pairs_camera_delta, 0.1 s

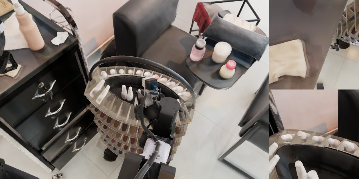R 18 12 804, -39 -61 69, 92 -25 30, 13. L -396 -82 678, 15 12 98, 95 28 -17, 92. Camera 1522, 0 -54 -84

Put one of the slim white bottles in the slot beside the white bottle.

R: position x=+17 y=-4 z=-18 rotation rx=-4.6 ry=+5.7 rz=-0.5 grip=-5 | L: position x=+0 y=+0 z=+0
